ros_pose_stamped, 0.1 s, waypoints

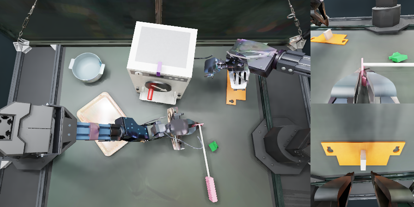R 236 -311 67, -4 -42 -91, 99 -11 0, 29. L 64 -147 29, 17 -91 -38, -99 -15 -6, 2. Camera -5 0 703, 22 2 -98, 1 -100 -1
right_pose: {position: {x: 0.2357, y: -0.3115, z: 0.0673}, orientation: {x: 0.726, y: 0.652, z: -0.161, w: 0.146}}
right_gripper: {position: 0.0290}
left_pose: {position: {x: 0.0642, y: -0.1469, z: 0.0288}, orientation: {x: 0.618, y: -0.553, z: 0.441, w: 0.343}}
left_gripper: {position: 0.0025}

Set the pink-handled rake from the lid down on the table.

right_pose: {position: {x: 0.2357, y: -0.3112, z: 0.0671}, orientation: {x: 0.725, y: 0.653, z: -0.160, w: 0.147}}
right_gripper: {position: 0.0298}
left_pose: {position: {x: 0.0686, y: -0.1467, z: 0.0174}, orientation: {x: 0.618, y: -0.554, z: 0.444, w: 0.338}}
left_gripper: {position: 0.0000}
